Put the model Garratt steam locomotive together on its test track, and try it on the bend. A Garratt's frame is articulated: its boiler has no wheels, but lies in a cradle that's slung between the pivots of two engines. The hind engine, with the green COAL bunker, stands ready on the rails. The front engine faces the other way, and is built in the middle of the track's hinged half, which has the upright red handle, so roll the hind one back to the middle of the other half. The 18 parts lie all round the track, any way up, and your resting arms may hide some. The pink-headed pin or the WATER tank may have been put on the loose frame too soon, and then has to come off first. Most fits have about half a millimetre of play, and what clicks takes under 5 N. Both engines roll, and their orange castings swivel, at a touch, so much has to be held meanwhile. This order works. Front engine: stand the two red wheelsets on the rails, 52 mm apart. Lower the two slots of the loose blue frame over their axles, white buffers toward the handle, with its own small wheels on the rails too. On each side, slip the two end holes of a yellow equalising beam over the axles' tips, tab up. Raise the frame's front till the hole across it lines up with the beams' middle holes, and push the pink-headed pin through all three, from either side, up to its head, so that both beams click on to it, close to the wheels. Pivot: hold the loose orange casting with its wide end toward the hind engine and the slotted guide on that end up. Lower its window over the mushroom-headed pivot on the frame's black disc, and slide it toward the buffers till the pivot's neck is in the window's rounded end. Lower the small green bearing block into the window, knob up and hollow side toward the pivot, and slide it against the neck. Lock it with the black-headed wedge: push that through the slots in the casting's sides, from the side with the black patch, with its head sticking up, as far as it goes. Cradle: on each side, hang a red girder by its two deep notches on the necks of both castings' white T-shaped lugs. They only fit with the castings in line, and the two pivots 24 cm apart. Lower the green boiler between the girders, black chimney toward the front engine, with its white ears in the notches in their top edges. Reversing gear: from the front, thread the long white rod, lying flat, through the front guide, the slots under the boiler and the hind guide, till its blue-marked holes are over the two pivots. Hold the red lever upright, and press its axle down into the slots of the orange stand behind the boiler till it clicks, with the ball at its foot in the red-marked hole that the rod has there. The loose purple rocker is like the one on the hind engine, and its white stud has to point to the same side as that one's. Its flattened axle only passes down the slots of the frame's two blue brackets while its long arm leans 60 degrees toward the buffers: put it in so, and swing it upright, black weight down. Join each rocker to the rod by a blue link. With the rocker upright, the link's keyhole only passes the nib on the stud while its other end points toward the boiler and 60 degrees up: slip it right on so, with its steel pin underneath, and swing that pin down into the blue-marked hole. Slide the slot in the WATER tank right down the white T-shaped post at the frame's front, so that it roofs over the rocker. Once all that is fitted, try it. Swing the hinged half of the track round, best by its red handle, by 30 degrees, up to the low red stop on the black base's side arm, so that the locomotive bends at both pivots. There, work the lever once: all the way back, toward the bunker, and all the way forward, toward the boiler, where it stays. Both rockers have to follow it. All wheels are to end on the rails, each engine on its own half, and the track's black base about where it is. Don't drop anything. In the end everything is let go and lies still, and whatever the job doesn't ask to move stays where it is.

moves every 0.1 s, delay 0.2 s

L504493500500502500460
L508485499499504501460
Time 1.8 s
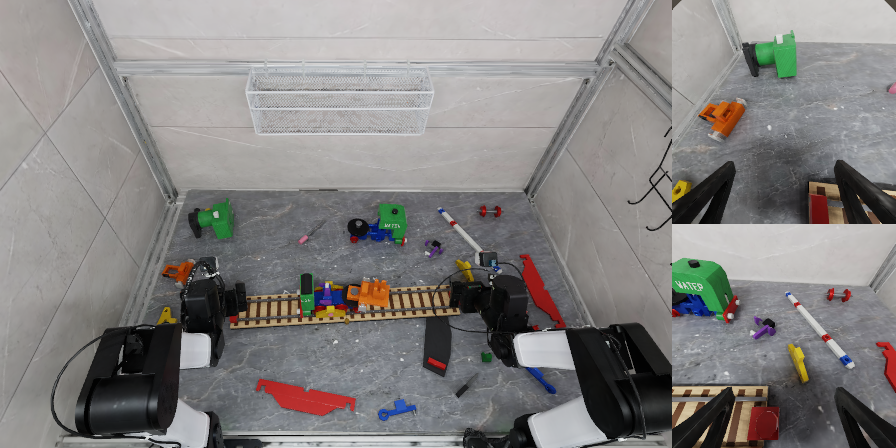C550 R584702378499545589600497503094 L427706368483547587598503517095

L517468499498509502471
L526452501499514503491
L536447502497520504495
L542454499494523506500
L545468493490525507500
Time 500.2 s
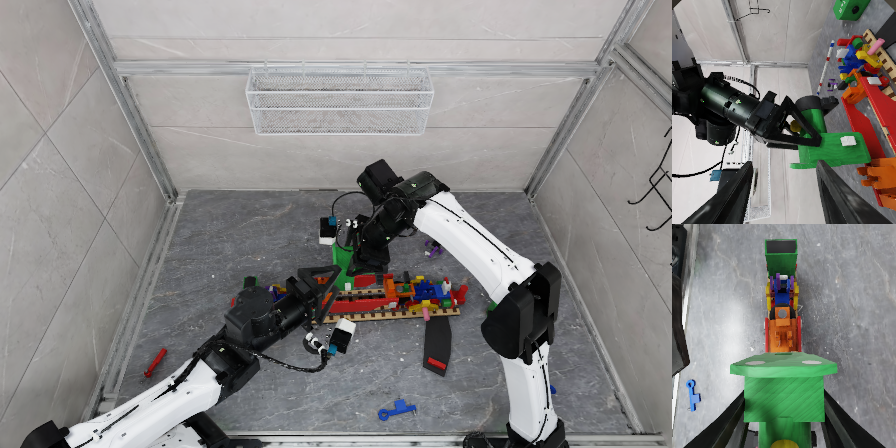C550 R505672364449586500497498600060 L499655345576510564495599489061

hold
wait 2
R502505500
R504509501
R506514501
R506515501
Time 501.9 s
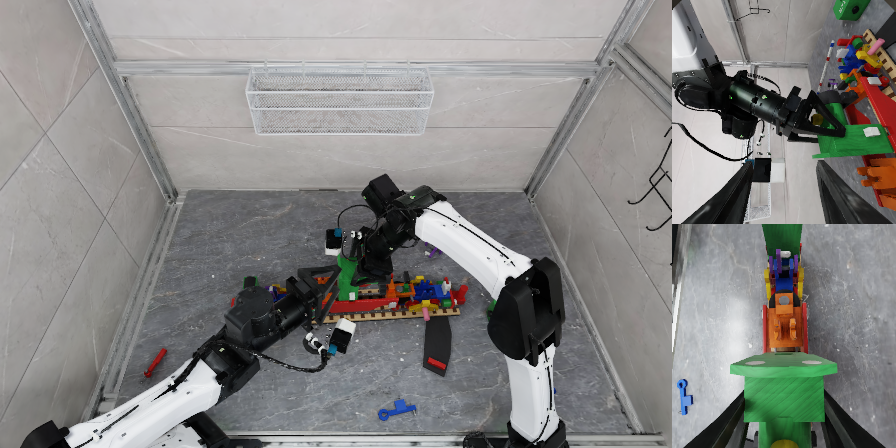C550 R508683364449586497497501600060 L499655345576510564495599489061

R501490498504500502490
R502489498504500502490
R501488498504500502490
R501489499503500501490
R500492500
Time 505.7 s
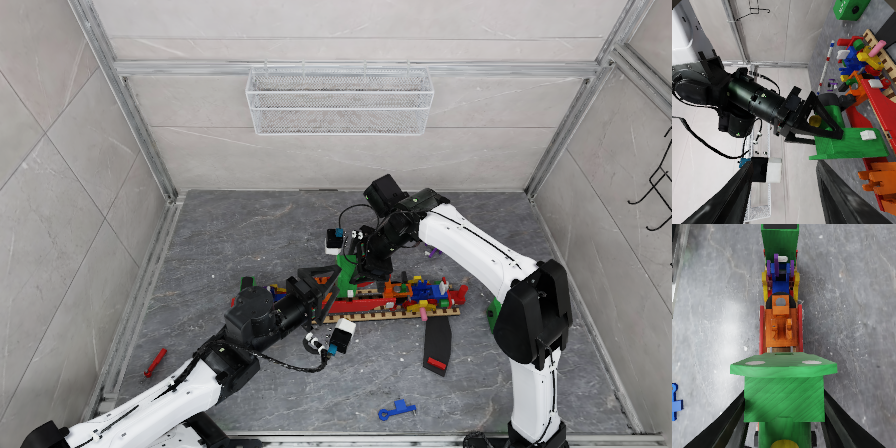C550 R507681365446584501496496600060 L499655345576510564495599489061

R503524497496500496490
R504524497496500496490
R505524497496501495490
R500500500500500500490
R500500500500500500490
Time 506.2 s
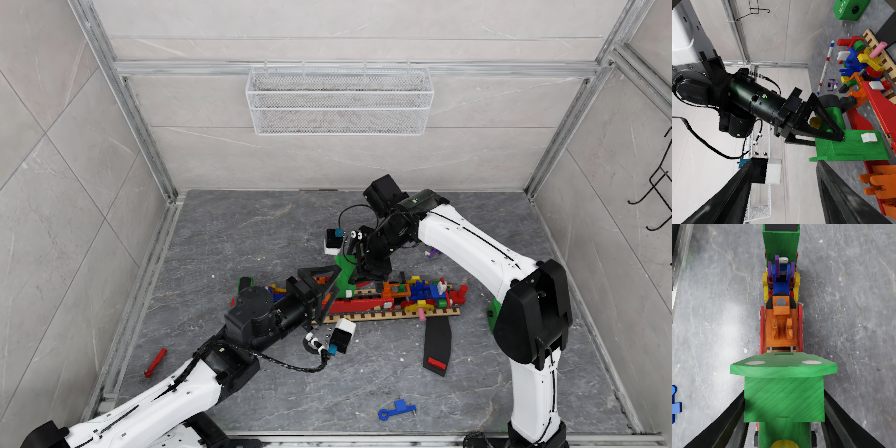C550 R505681365444583501495496600060 L499655345576510564495599489061

hold
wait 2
R498498497498502496490
R496496494497503493490
R498496496497504494490
R499496496498503495490
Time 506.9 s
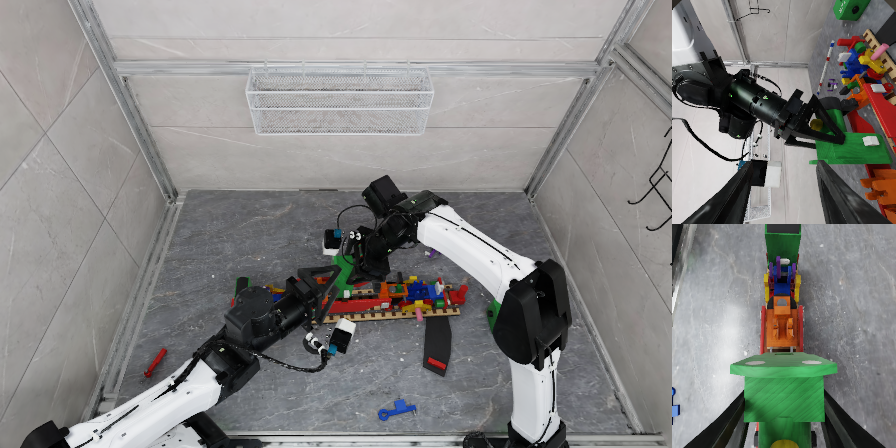C550 R505681365445584501494496600060 L499655345576510564495599489061

R501496496498503498490
R501496496497502499490
R501496496497502499490
R501496496497502499490
R501496496498502499490
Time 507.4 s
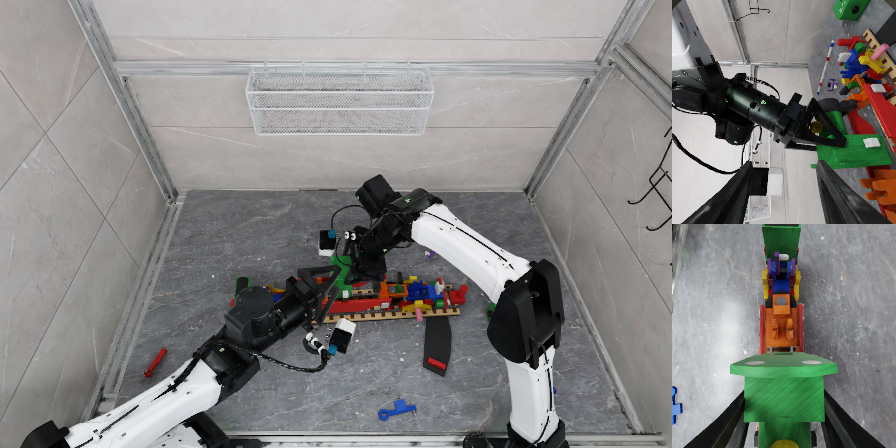C550 R504682365448585501495496600060 L499655345576510564495599489061

R501496497
R498493501
R497492500
R497492500
R497493500
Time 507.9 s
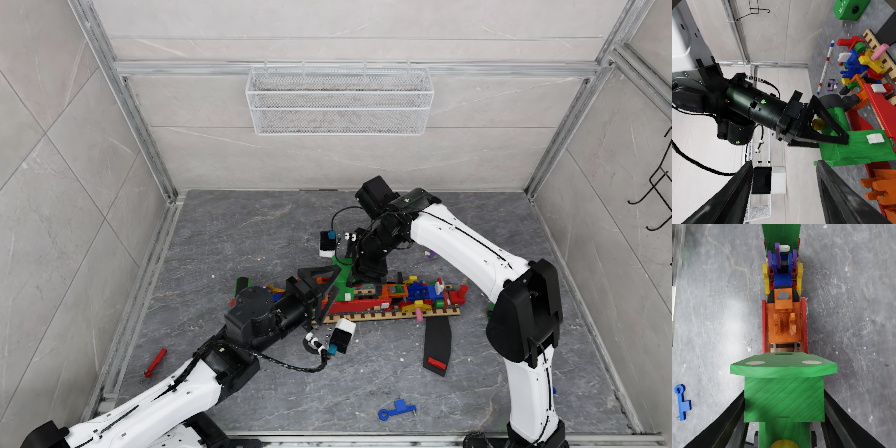C550 R505683364450587500498499600060 L499655345576510564495599489061

R497494501
R498494501
R498494501
R498495501
R499495501
R499495501
R499495501
R499496501
R499496501
R499496501
R499496501
R499496501
R499496501
R499497500
R500497500
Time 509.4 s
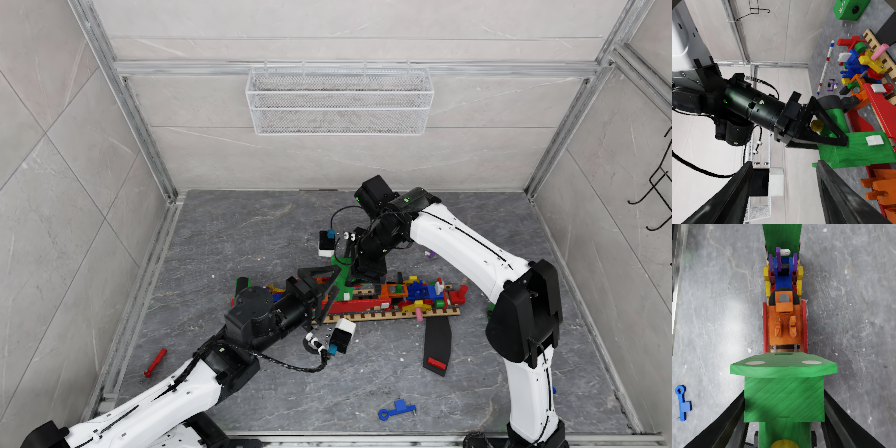C550 R504682363450586500497499600060 L499655345576510564495599489061

R500498500
hold
hold
hold
hold
